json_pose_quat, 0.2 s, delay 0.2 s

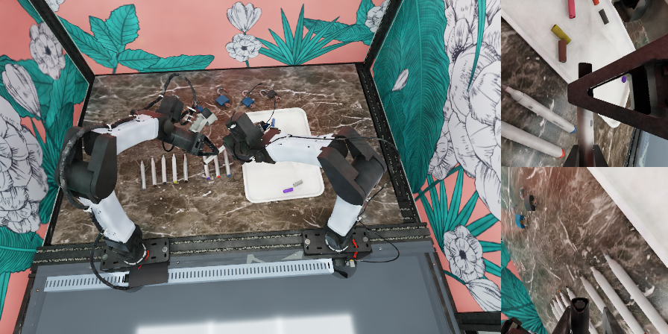R 315 11 86, 51 47 -72, -54 -48 -69, 25. L 288 56 95, -11 -80 -59, -53 -45 71, 11. Camera -193 -45 888, 47 -1 -88, -6 -100 -2
{"right": {"position": [0.315, 0.011, 0.086], "rotation": [0.341, -0.847, 0.380, -0.147], "gripper": 0.025}, "left": {"position": [0.288, 0.056, 0.095], "rotation": [0.445, 0.849, -0.272, 0.079], "gripper": 0.011}}

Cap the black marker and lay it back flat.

{"right": {"position": [0.313, -0.001, 0.098], "rotation": [0.337, -0.843, 0.388, -0.157], "gripper": 0.026}, "left": {"position": [0.284, 0.063, 0.090], "rotation": [0.434, 0.857, -0.270, 0.067], "gripper": 0.000}}
